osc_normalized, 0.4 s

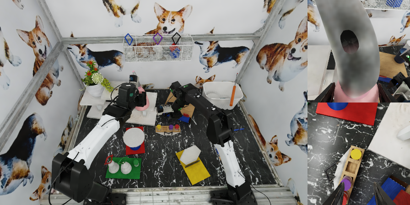R 412 -20 102, -10 46 -88, 96 28 4, 46. L 432 135 304, 87 -24 -42, -23 -97 8, 64. Camera -129 67 884, 65 -1 -76, -3 -100 -1

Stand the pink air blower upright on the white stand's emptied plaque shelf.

[-0.029, 0.074, -0.089, 0.015, 0.039, 0.030, -0.03, 0.252, -0.068, -0.041, 0.041, -0.053, 0.029, 0.50]
